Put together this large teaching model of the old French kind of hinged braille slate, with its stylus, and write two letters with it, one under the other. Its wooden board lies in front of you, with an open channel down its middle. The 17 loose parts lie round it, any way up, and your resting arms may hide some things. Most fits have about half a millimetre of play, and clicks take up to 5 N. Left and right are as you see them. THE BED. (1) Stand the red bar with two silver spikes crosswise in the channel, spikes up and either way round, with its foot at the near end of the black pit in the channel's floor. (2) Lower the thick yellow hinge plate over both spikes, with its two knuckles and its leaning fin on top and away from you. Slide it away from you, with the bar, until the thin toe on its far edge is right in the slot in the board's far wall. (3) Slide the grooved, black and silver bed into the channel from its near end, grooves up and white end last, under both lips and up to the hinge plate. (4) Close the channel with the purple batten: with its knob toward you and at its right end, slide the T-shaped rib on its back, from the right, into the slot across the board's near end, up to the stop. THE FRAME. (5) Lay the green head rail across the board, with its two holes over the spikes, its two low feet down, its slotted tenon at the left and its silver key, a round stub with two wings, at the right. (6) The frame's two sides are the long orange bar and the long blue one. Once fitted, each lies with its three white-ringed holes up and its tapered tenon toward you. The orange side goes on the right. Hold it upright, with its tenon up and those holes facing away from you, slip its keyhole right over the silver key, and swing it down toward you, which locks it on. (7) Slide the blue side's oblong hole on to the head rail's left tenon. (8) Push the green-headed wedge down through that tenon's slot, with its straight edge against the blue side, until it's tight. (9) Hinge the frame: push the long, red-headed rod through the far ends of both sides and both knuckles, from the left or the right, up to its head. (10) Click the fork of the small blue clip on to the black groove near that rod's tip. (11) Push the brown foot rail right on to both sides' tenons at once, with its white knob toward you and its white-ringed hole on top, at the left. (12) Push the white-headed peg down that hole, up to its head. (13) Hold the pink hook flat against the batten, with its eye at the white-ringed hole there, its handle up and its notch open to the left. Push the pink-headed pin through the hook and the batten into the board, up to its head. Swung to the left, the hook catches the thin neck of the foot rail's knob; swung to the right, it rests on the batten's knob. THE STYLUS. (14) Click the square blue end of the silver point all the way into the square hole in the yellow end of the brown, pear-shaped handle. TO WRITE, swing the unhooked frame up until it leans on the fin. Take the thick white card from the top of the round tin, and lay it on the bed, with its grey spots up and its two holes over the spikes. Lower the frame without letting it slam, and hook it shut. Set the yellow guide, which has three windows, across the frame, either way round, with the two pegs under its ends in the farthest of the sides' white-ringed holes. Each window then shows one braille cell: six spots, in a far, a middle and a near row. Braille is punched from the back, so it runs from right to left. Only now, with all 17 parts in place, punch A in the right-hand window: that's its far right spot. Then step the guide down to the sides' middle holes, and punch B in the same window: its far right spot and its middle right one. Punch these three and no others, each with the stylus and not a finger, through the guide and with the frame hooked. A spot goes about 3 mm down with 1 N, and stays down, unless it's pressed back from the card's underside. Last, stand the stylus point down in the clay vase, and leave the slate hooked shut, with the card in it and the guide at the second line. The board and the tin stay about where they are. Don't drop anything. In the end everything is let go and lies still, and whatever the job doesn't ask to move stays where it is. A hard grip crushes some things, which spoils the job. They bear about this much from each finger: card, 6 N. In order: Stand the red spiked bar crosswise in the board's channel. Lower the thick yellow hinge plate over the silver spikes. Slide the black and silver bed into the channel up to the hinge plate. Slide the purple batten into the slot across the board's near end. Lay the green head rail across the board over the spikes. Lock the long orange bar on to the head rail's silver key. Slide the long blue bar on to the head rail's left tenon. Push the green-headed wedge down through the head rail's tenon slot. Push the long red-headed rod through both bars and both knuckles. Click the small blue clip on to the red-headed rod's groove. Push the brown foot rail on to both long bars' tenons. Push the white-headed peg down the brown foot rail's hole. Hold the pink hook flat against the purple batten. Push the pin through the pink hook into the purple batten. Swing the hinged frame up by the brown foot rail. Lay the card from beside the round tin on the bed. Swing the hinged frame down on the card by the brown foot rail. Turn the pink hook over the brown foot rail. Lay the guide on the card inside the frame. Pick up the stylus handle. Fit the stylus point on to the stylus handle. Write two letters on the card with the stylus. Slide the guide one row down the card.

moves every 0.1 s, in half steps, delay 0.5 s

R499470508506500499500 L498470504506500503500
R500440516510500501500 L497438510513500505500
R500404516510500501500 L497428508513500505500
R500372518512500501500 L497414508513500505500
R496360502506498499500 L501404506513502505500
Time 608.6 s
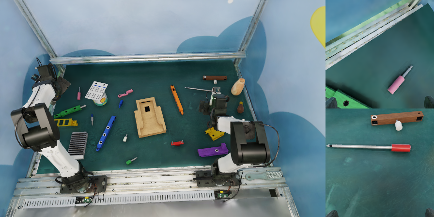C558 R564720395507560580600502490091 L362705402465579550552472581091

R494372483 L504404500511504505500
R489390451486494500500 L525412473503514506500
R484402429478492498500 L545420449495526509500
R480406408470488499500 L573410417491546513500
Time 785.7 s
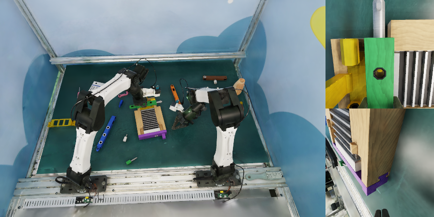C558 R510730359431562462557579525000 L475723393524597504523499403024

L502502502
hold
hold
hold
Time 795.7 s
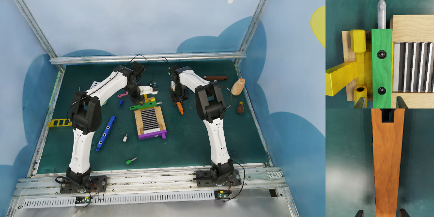C558 R521737404499600502596500527036 L472718393525597506524500403032

R502504498
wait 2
R500500500500500500492
R500500500500500500492
R500500500500500500484
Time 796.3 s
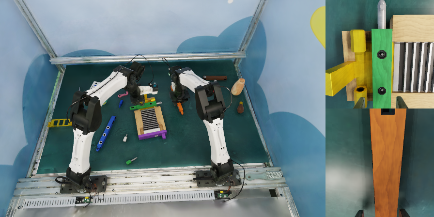C558 R521738403499600501596500527036 L472718393525597506524500403032

R500500500500500500484
R500500500500500500486
R500500500500500500488
R500500500500500500493
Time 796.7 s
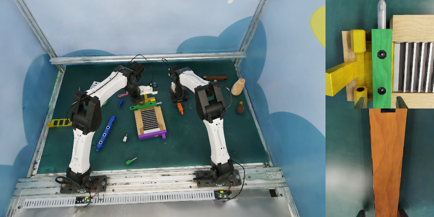C558 R521738403500600501596500527031 L472718393525597506524500403032

R500500500500500500493
R500500500500500500493
hold
hold
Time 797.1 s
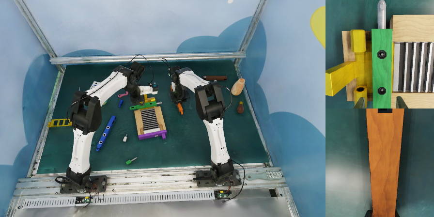C558 R521738403500600501596500527018 L472718393525597506524500403032

hold
R495470511508500503490 L503490508501494494500
R490442521515500506490 L508478513503486488500
R495438509513500505490 L515458523505468473500
R500432496509500505490 L521440528506454459500
R504416477511496507490 L524416536506438441500
R507408459513492511490 L529394547506428429500
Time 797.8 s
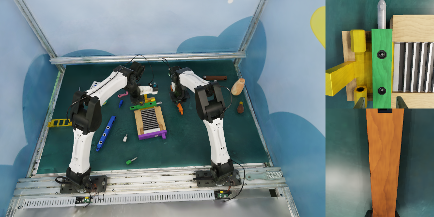C558 R521738403500600501596500527018 L472718394525597506524500403032

R504404441520480518490 L534384549503426417505
R491402441531468529490 L536382548500428411505
R473404455545454539490 L532382539495434404500
R455404473555442546490 L528374535493440400500
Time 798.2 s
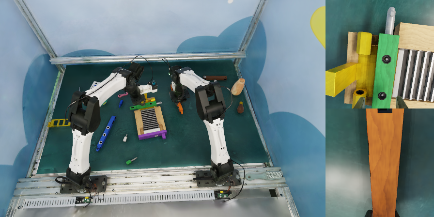C558 R521736403500600502596500527018 L473718394531594510538497407032

R435400497568432549490 L523362524488450397500
R425398512576426548490 L518350516488458393500
R418390523583422545490 L510346497484470393500
R417384527587422543490 L502346482482480393500
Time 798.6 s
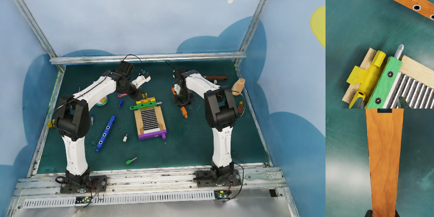C558 R524727390494600506593503536018 L475708398553581525566478428036

R415374530593422540490 L496354464483492399505
R417368527597422538490 L492362451483502405505
R418360523602424533490 L489384439485510417500
R422356519606426530490 L486400431488516427500
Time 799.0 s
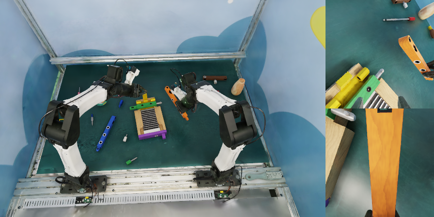C558 R519718383471593524577508563018 L475699398574557536567441456036

R425352514610430528490 L491418439494518442500
R429348510612432526490 L496432448501518456500
R432358506613436522490 L508436467511516471500
R436366501613438520490 L516446480516512480500
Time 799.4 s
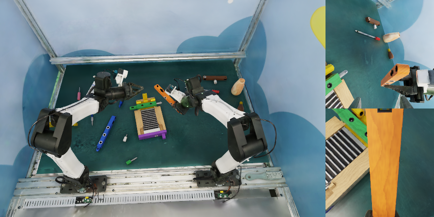C558 R510708384447575539550491586018 L473688392588527539538410477040

R441370494617442519490 L519456492517508488500
R445370492621444519490 L520470500513506492500
R447380492623448517490 L520480502511504495500
R449390492622450515490 L515482506512502497500
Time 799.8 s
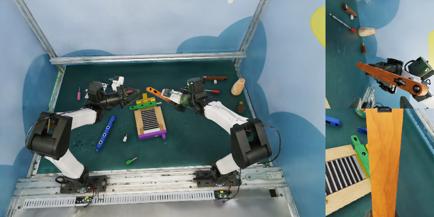C558 R502697385428552545524458588018 L472684384594508533512401489040

R448394504624456514490 L511482507510502497500
R447396514629460516490 L507484507508502499500
R449414530617466517490 L505482508510500499500
R450420540606472516490 L505482508510500499500
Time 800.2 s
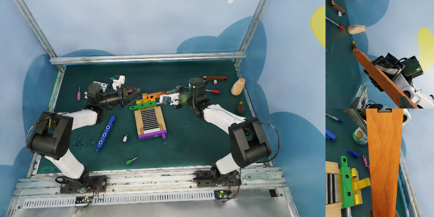C558 R495686385414528543507423564018 L473680382595502530506401487040

R461428532584480517490 L505482508510500499500
R472436523564486515490 L505482508510500499500
R484444504544490511490 L505482508510500499500
R493452493531492509490 L505482508510500499500
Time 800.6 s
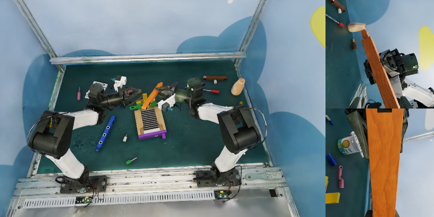C558 R487684388406508532499403524018 L474681382596502529506401489040

R497454490523494508490 L505482508510500499500
R497456492519496508490 L505480508510500499500
R497458494517498508490 L503484508510500499500
R497460494517498506490 L501492506508500499500
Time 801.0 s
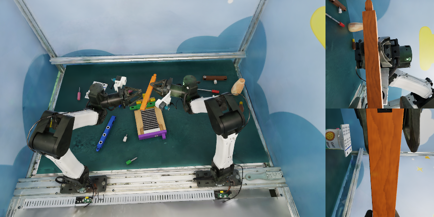C558 R482684394403497524502400495018 L474681382596502529506401489040

R498460496515498506490 L500496504
R498462496515498506490 L500496502506500499500
R498462496515498506490 L500492502506500499500
R498462496513498507490 L500492502508500499500
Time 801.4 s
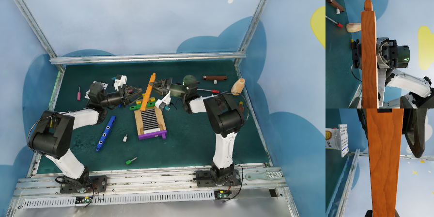C558 R481683394403495522503401490018 L475680382596501529505401487040

R498462496513498507490 L500492502508500499500
R498462496513498507490 L500492502508500499500
R498462496513498507490 L500492502508500499500
R498462496513498507490 L500492502508500499500
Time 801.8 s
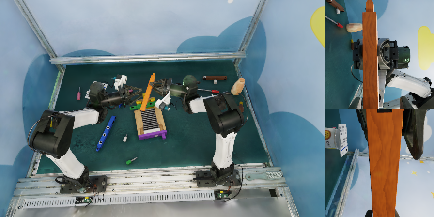C558 R481683394403495522503401489018 L475680383596501529505401487040

R498464496513498507490 L500492502506500499500
R500466498511498505490 L500494502
R500472498509498505490
R500476500506500503490
R500478500
R500480500
R500480500
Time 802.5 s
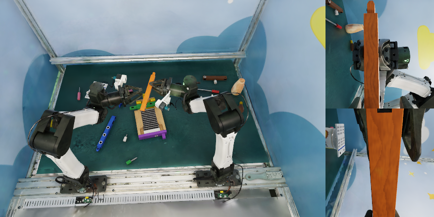C558 R481681393402493521504401486018 L475679383596501529505401485040

R500480500
R500480500
R500480500
R500480500
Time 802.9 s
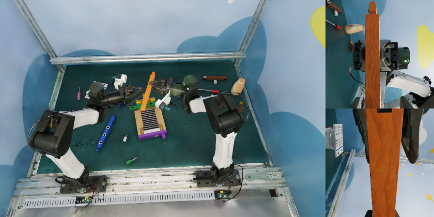C558 R481680393402492520504401484018 L475679383596500529505401485040

R500480500
R500482500
R502484500
R502486498
R502486498
R500494500 L504504502
R500502500500500500490 L506506503
L515508506
L523510509
L527506511
L525504511
L521500510
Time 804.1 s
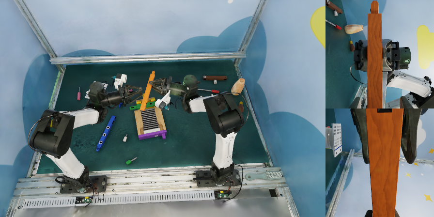C558 R481680393402492520505401484018 L475679383596500529505401484040

L519498510
L513498509
L513500509
L513500509
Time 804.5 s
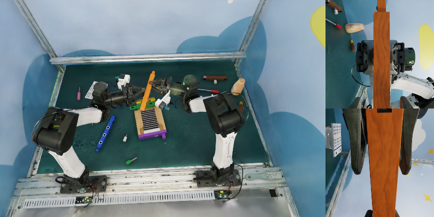C558 R481679393402492520505402483018 L479681384596501528505401485040

L515500506
L513500505
L511502505
L507502505
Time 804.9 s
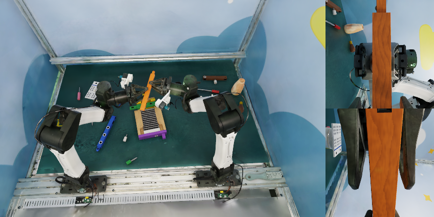C558 R481679393402492520505402483018 L482681385596500528505401484040

L504504504
L502504502
L502504502
L502504502
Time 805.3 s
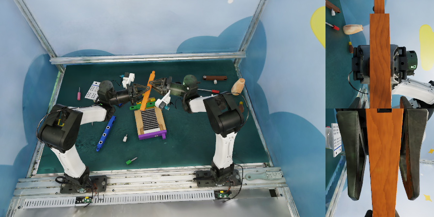C558 R481679393402492520505402483018 L484681386596500528505401484040

L502504502
L502504502
L502506500
L500506500
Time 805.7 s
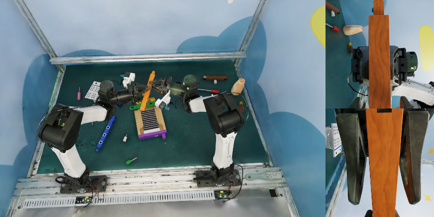C558 R481679393402492520505402483018 L484680386596500528505401483040

L500504500
L498504500
L500506500
L500504500
L500504500
L500504500
L500504500
L500504500
L500504500
L500504500
hold
L500502500498498500492
L500502500500498500492
L500502498500498500484
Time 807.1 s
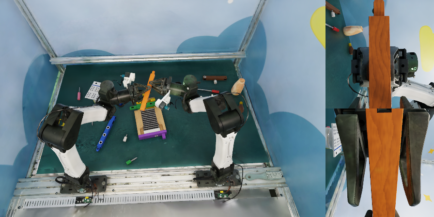C558 R481679393402492520505402483018 L485681386596500529505401484040

L498500498500500500484
L498500498500500500484
L498502498500500500487
L498502498500500500489
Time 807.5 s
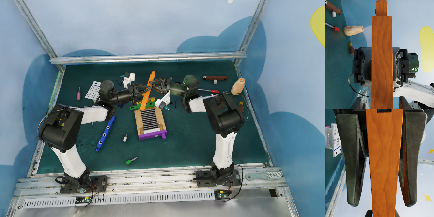C558 R481679393402492520505402483018 L485681387596500529505401484035

L498502498500500500493
L498502498500500500493
L498502498500500500493
hold
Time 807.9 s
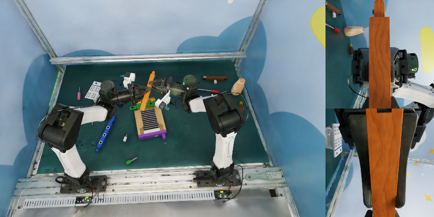C558 R481680393402492520505401484018 L485681387595500530505401484018

hold
hold
hold
hold
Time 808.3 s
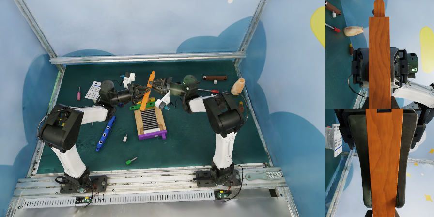C558 R481680393402492520505401484018 L485681387595500530505401484018

L500502496
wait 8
R500502500500500500514
R500506500500500498512
R500506500500500498509
R500506500 L500494502
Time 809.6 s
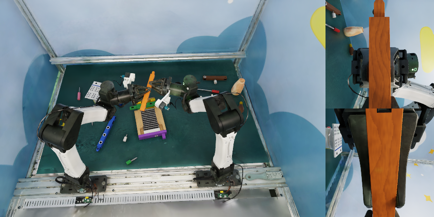C558 R481680393402492520505402483018 L485681387595500530505401484018

R508492499502502500500 L500492502
R516476496506502501500 L500492502
R527478493 L502492502
R533478490506500501500 L502492502
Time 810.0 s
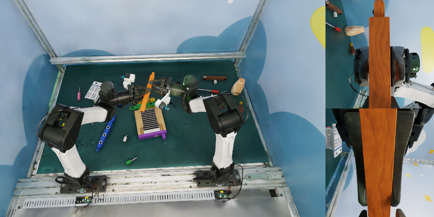C558 R481680393402492520505402483029 L485682386595501530505401485018

R543482491 L500492502
R549482492504502502500 L500492504
R541478491492502505500 L500492504
R531474490479502506500 L500492504
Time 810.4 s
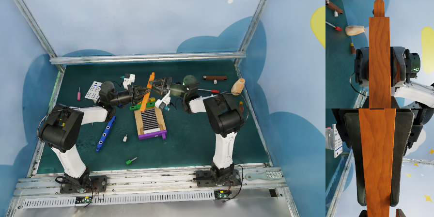C558 R481680393402492520505401484029 L485682386595501530506401485018

R509472491455504511500 L500492504
R497472490433506513500 L500492502
R488468499413512516500 L500490502512498501490
R482464504403514519500 L498488500523496504490
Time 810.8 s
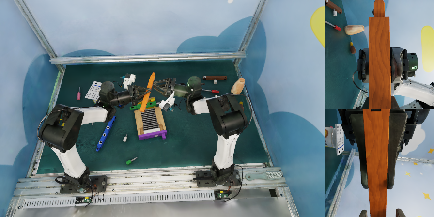C558 R487680392402492521504401484029 L485682386596501529505401485018

R481474506394518520500 L494496499542494511490
R485482510390520520500 L488504497556490516490
R489488509388524521500 L483508494575488524490
R491486507388526521500 L481504492590486530490
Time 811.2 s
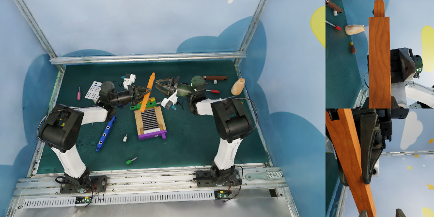C558 R488675390403491523509400502029 L485682386596501529506401485018

R492484503390528522506 L481500492600484533490
R496486500390530524506 L479494492607484536490
R500490498390534524507 L477492494611486538490
R504492496392536526500 L477490494611486542490
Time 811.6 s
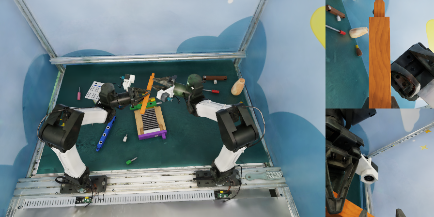C558 R485670388405497532519413546029 L484685385595503531512405471018

R507492489394540526506 L479488494603488541490
R510492485396544528500 L481486494597488538490
R516492482398548527505 L484480500580490529490
R522490479400552527500 L488478501563492521490
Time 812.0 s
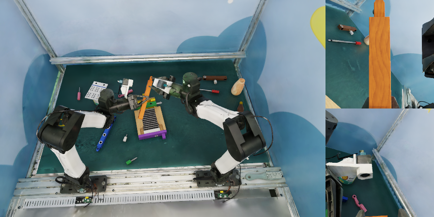C558 R483668387410507542534450580035 L481692383593507537530427438018

R528490479406554527500 L492478503542494513490
R529490475411558528500 L494480503525496507490
R528494479424552525500 L496478502516498502490
R525496485438546519500 L496478502512498499490
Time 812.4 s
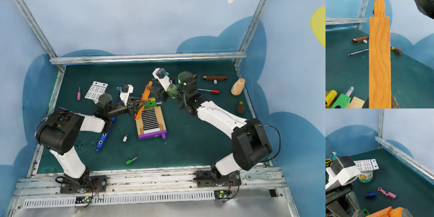C558 R483668385416521550551498586041 L478695381590509543544467416018

R514506502457534511500 L498478502510498499490
R501514512472524505500 L498478500508498497490
R492512517486514504500 L500478500508498497490
R486510518494508501500 L498478500508498497490
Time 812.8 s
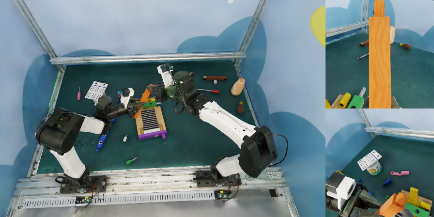C558 R485668381426536557567540562043 L477696381588509546547485413018

R488498515 L498478502508498497490
R487486513 L498478502508498497490
R491492509502502502500 L498478500506498497490
R494502505502500500500 L498478500506498497490
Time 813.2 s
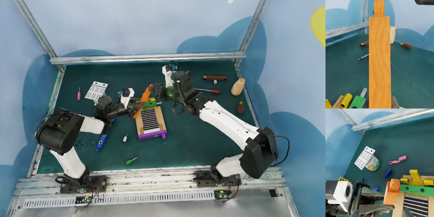C558 R487671380433546559573556539043 L477696381588509546547487413018

R494500505 L498478502506498497490
R494498505 L498480502506498497490
R494498505 L498480502506498497490
R494498505 L498480502506498497490
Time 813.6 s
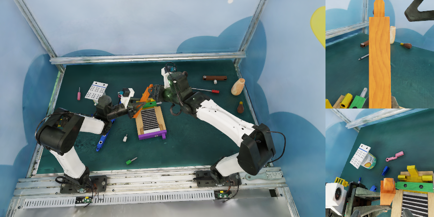C558 R487675381435549558575556535043 L477696381588509546547487413018

R494498505 L498480502506498497490
R494498505 L498480502506498497490
R494498505 L498482500506498497490
R496496504 L500486500
R498494504 L500492500
R498494502 L500494500
R498494502 L500494500
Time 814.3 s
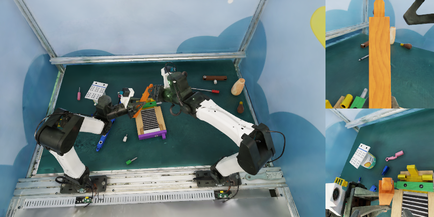C558 R486675381435550558575557535043 L477695381588508546547488413018

R500496502 L500494500
R500496502 L500494500
R500496502 L500494500
L500494500
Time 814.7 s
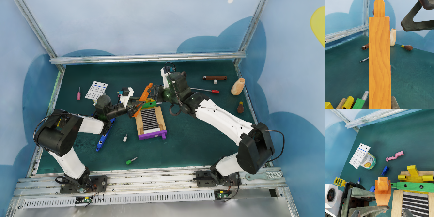C558 R486676381435550558575557535043 L477694381588507547548489413018

R500496502 L500496500
R500496502
hold
hold
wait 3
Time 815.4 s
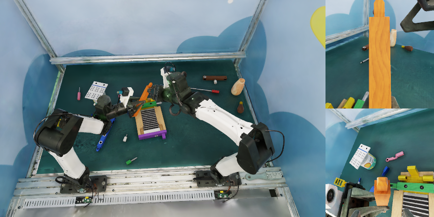C558 R486675382435549558575557535043 L477694381588507547548489413018

R498500504
R495502507
R491506511500502498500
R485508514
R484506516
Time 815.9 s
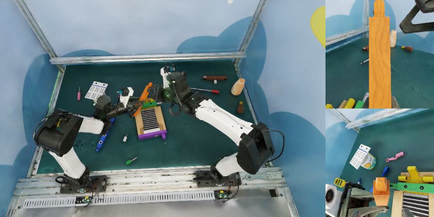C558 R486675382435549558575556535043 L477693381588506547548490413018

R479498514
R479490514
R479486512504498504500
R483484510504500504500
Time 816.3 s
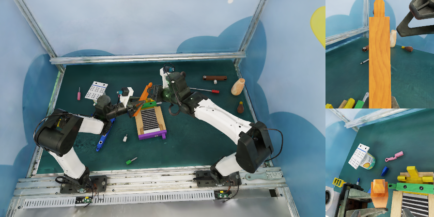C558 R485677383436550558575556535043 L477693381588506547548490413018

R483486510
R483488510
R483488510
R485488508
